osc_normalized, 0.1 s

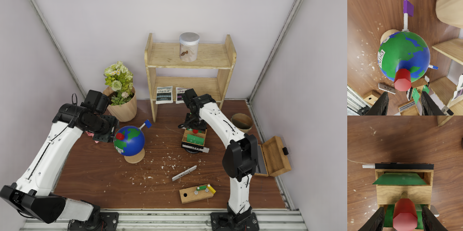R 394 -154 159, 24 -7 -97, -26 -97 1, 51. L 284 206 272, 34 -18 -92, 91 -17 37, 47. Camera -125 -42 883, 64 0 -77, 0 -100 0

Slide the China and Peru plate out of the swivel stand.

[0.000, 0.000, 0.000, 0.000, 0.000, 0.000, -0.10, 0.000, 0.000, 0.000, 0.000, 0.000, 0.000, -0.02]
